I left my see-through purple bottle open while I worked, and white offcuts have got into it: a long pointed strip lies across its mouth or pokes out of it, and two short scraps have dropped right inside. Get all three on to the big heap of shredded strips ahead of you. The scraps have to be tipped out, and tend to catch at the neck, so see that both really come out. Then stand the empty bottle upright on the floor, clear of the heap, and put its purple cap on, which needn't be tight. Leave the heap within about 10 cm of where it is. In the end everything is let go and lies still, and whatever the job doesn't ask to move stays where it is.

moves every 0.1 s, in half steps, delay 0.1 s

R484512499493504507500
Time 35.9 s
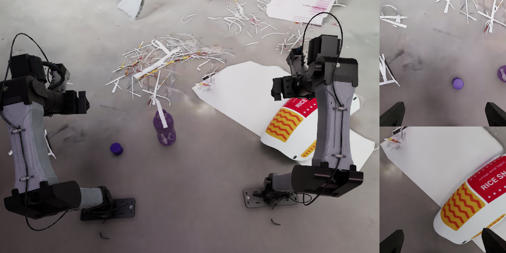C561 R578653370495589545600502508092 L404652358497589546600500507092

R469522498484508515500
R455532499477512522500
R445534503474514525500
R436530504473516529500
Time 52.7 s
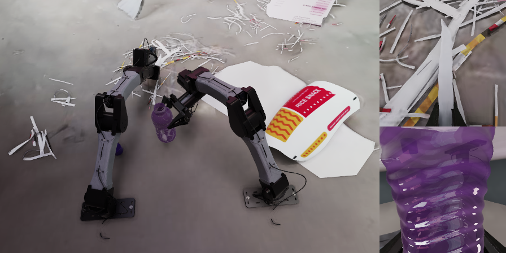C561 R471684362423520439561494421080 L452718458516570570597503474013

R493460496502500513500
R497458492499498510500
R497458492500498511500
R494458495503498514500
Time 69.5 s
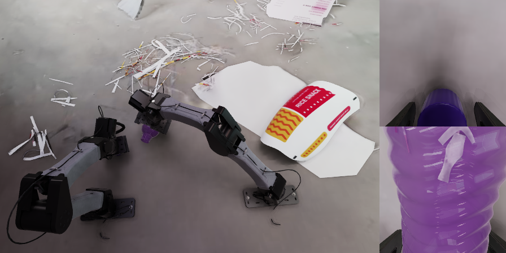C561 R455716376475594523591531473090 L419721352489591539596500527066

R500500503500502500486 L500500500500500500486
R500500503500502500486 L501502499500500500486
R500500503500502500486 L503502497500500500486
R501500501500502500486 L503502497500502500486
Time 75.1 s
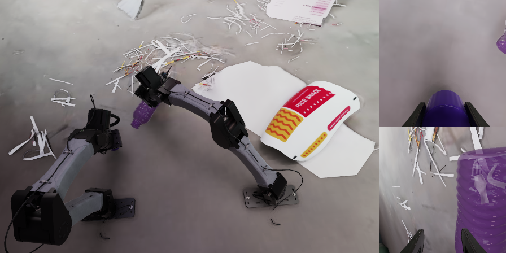C561 R445698403447572545566568469042 L419707352489591539596500528045

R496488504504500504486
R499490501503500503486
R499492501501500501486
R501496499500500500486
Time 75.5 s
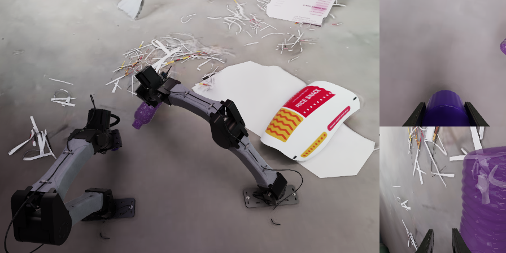C561 R445698403446571545565569469020 L419707352489591539596500528045

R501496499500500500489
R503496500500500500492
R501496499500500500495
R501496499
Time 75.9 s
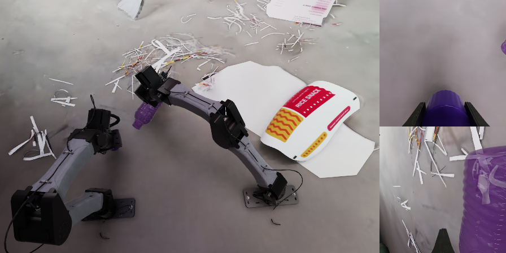C561 R445698403446571545565569469000 L419707352489591539596500528045

R501496499
R531488499501498493511
R561482497501498484511
R559480492501496484508
R572458499505496486510 L524498506500508500490
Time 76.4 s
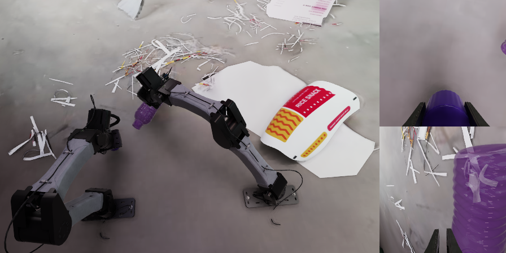C561 R448700401449575543569565469011 L419707352489591539596500528045

R585446503508496486510 L550494511499518499490
R586452501507496484505 L554494512499520499490
R591454500507496484511 L558494514499518499490
R593462494506496481511 L564494513499520499490
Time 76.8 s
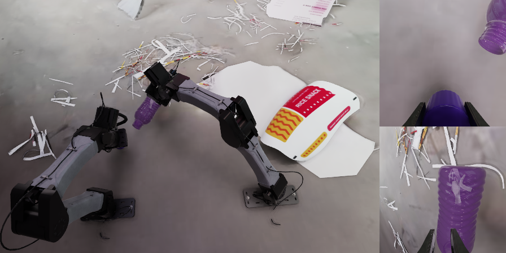C561 R460695402455578543575560471026 L428706354494592539599500515045

R595468493505494480505 L567494513497520500490
R596464494505494480511 L570494510497520500490
R600464492508494480511 L573494510499520499490
R602464491508494480505 L574494512499520499490
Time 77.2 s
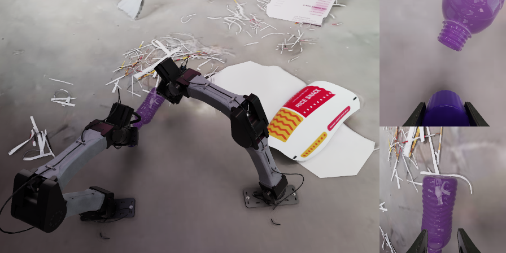C561 R474692400462582543581552472041 L441705356500592538600500499045

R573472492507496484500 L547496508499512499490
R573474492507496484511 L550498508499512499490
R583480487505494483511 L560498506499516499490
R601478485504496479505 L578498507499520499490
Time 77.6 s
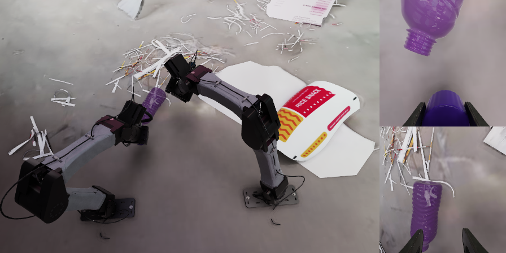C561 R483689399467584544585547475049 L449705357504593537599500490045

R582474492505496486500 L555500505500514500490
R579472489505496486511 L558500505500514500490
R584478483505494483511 L567500508500516500490
R598480482505494480505 L582500508501520499490
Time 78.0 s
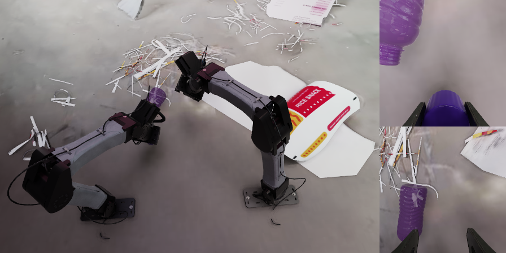C561 R495686398472585544588541477060 L461704357508593536598500478045

R580480487505496486500 L560502506501514499490
R579480486504496484507 L561502505501514499490
R584484480504496481507 L568502506501516499490
R597486478504496479500 L585504506501520499490
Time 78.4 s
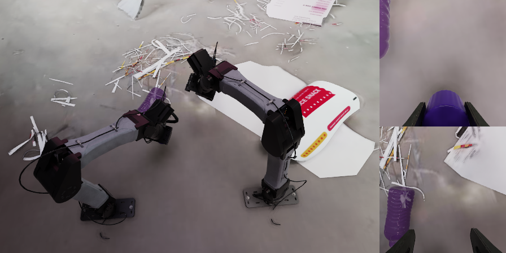C561 R506683397478586545591535478067 L472704358511593535595501468045

R577486485504496484500 L561506505501514499490
R576484483504496484500 L562508504501514499490
R581488480502494483500 L568508503501516499490
R594490476502496480500 L585510503503522500490
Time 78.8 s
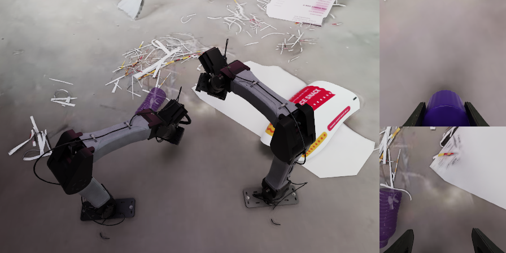C561 R519680395485587546594527480069 L486705358515593534591500458045

R573488481504496484500 L559510501503516500490
R571488479504496484500 L559514501503516500490
R578492475502494483500 L567514502503516500490
R590494474502496480500 L578518502503518500490
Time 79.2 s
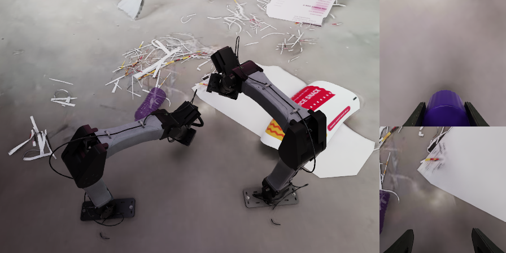C561 R530678393490587548596522482069 L497707358519593533586501450045

R593488474504496479500 L579524497503520500490
R594488473504496479500 L578528499504520498490
R577494473501496482500 L561524499504516498490
R574496473501496482500 L551530498503514500490
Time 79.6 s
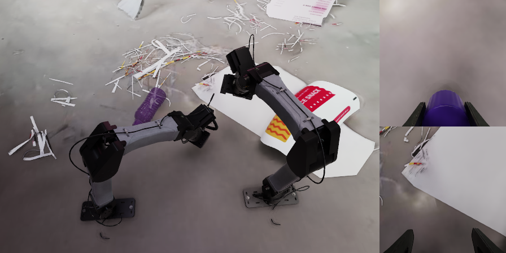C561 R542675391496586551597515482069 L509710357522592533581501442045

R575498472501494482500 L550534500503512500490
R561502475498496485500 L537542502501508499490
R538502480500496489500 L517550499
R515508484498496493500 L500544500
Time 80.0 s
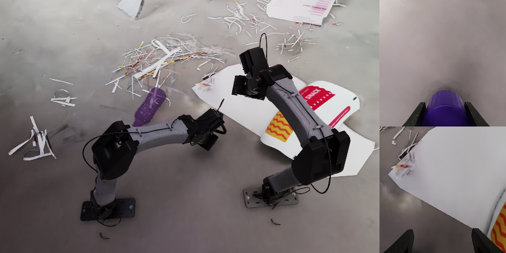C561 R551673389501585552598509483069 L517715357525591533578501437045

R511512485497498494500 L490546496
R511508488 L483546492496502507490
R511508488 L481544491495502509490
R509506487 L483536492495502509526
